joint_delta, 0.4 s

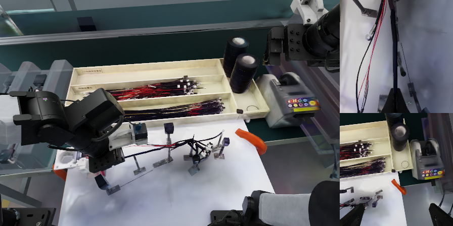R joints -13 76 98 -83 -5 -10, 275 -359 318, 49 -1 -87, -3 -100 0, 95. L joints -60 85 56 -42 6 13, 147 27 95, 7 -33 -94, -96 -28 2, 4. Camera -69 -106 596, 59 0 -81, 0 -100 0

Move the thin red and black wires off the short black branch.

L492490444572484470496
